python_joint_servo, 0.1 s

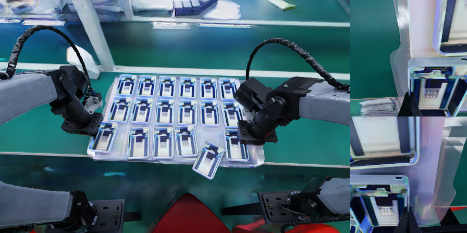R joints 33 84 50 -57 0 39, 187 -189 52, -2 -1 -100, -11 -99 1, 2. L joints 2 88 53 -56 0 11, 242 318 51, -2 0 -100, -15 -99 1, 2. Camera -11 62 566, 51 -3 -86, -5 -100 1
right.servo_j([0.571, 1.468, 0.869, -0.999, 0.001, 0.685])
right.gripper.move(0.002)
left.servo_j([0.040, 1.538, 0.931, -0.985, 0.000, 0.184])
left.gripper.move(0.002)

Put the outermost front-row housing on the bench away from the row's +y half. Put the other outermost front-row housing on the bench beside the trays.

right.servo_j([0.512, 1.397, 0.953, -1.138, 0.001, 0.623])
right.gripper.move(0.000)
left.servo_j([0.071, 1.501, 1.036, -1.117, -0.001, 0.216])
left.gripper.move(0.000)
